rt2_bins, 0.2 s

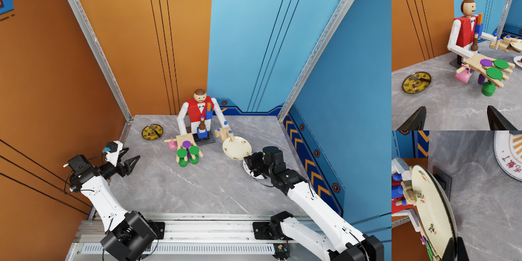R 283 -189 182, 70 34 -62, -56 -27 -78, 4. L 249 339 284, 80 -55 -24, -57 -82 -1, 71. Camera -123 55 885, 64 1 -77, 0 -100 -1

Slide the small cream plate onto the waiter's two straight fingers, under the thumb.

0 128 128 128 128 128 128 255 128 128 128 128 128 128 63
